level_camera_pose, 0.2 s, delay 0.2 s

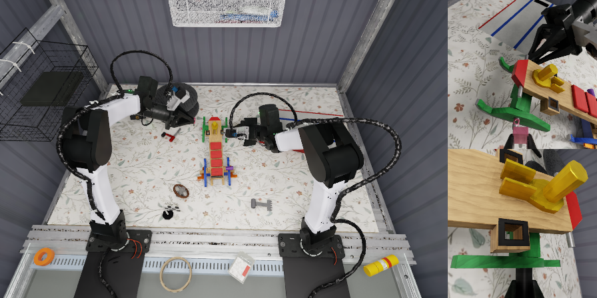R 27 735 592, -73 46 50, 3 -72 70, 13. L -130 683 596, 88 47 7, 18 -20 -96, 11. Camera 818, -1 83 56, 100 1 0
R507684398427546550503428570013 L467671399588547507518480404011

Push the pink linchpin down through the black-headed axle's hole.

R507684398427546550503428570000 L472670399596529500500500400000
